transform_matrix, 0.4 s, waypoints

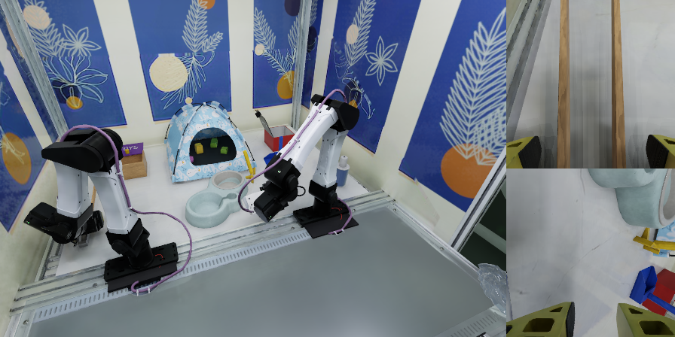R 59 -115 90, 73 -1 -68, 68 13 73, 25. L 232 484 26, 85 2 -53, 3 -100 1, 65. Camera -586 180 670, 78 -30 -55, -35 -94 0
right matrix: -0.081 0.677 0.732 0.059 0.992 0.125 -0.006 -0.115 -0.095 0.725 -0.682 0.090; gripper: 0.025
left matrix: 0.527 0.027 0.850 0.232 0.024 -1.000 0.017 0.484 0.850 0.011 -0.527 0.026; gripper: 0.065

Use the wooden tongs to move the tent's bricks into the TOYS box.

right matrix: -0.150 0.555 0.818 0.067 0.986 0.146 0.081 -0.129 -0.075 0.819 -0.569 0.110; gripper: 0.024
left matrix: 0.530 0.039 0.847 0.237 0.024 -0.999 0.031 0.488 0.848 0.004 -0.530 0.023
